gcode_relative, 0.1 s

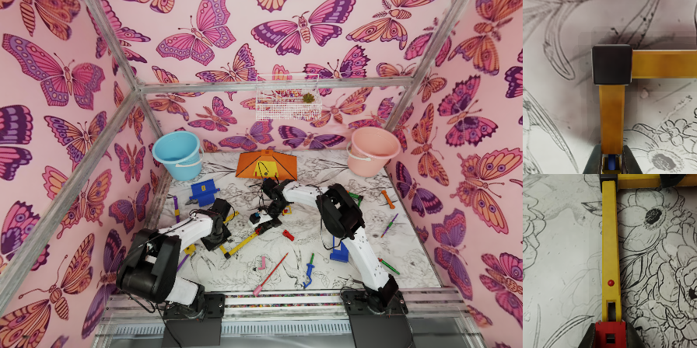R 267 84 18, -45 56 -69, 79 61 -2, 19. L 221 251 18, 11 8 -99, 62 -79 0, 13. Camera -118 65 872, 63 0 -78, -2 -100 -2

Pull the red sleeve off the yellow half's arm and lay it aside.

T1 G91 G1 X2.8 Y-2.7 Z-0.1 A0.0 B0.0 C0.0 S14.9
T2 G91 G1 X0.0 Y0.0 Z0.0 A0.0 B0.0 C0.0 S0.0
